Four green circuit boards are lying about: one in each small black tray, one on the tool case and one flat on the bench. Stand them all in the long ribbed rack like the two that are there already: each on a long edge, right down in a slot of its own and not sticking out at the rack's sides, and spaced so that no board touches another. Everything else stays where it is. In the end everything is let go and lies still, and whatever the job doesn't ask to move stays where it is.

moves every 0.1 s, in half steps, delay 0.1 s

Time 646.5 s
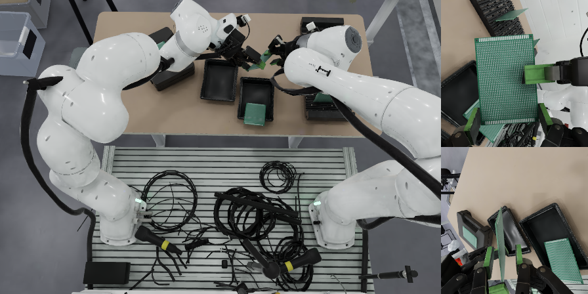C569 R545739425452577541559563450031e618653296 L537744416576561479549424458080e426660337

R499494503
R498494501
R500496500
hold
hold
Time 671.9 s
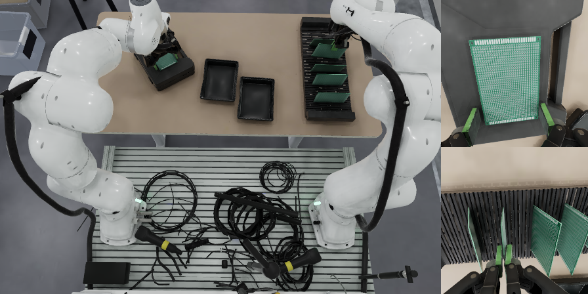C569 R614765455490599499496499400003e614660342 L447776443506600504585493552082e415658337

L501506502
L500500500
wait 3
R500504500 L503502501499500503500
R500508500 L504502502498500504500
R500510500 L506502503496500505500
R500508504 L506504506
R501506506 L502504503498500505500
R500506509 L501504502497500506500
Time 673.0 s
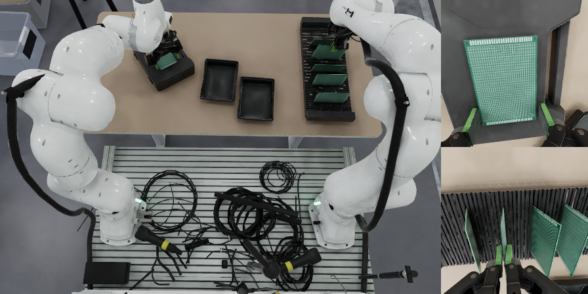C569 R614766454490600499496498400003e614660342 L448776444503600502586496552082e416658339

R501508511 L502506499497498506500
R500508512 L501506502496498505500
R498510505500500496497 L500504500
R497512502501500493497
R494514501500500488497
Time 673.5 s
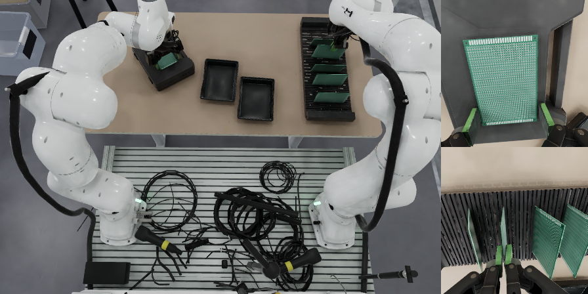C569 R614766455492600499496499400003e614661342 L448776444500600500585500552082e417659340

R493512499500500488497
R496514500499500489497
R497516499498500492497
R497516499
R497516499
